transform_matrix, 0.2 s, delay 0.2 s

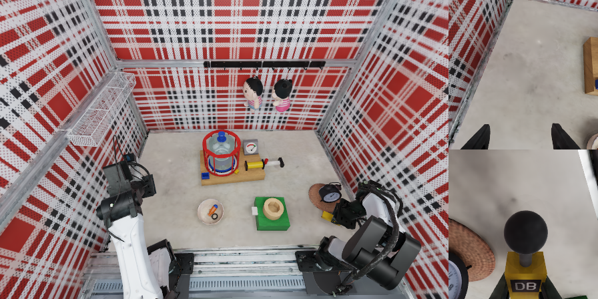R 144 -391 60, 12 10 -99, -85 52 -5, 28. L 214 379 257, 69 18 -70, 25 -97 0, 60. Camera -140 91 837, 66 -2 -75, -2 -100 1
right matrix: -0.509 -0.853 0.119 0.144 -0.849 0.520 0.096 -0.391 -0.143 -0.052 -0.988 0.060; gripper: 0.028
left matrix: 0.679 0.254 0.689 0.214 0.180 -0.967 0.180 0.379 0.712 0.001 -0.702 0.257; gripper: 0.060

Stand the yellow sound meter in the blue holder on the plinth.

right matrix: -0.283 -0.929 0.238 0.165 -0.959 0.271 -0.083 -0.368 0.013 -0.252 -0.968 0.122; gripper: 0.016
left matrix: 0.678 0.254 0.690 0.214 0.179 -0.967 0.180 0.379 0.713 0.001 -0.701 0.257
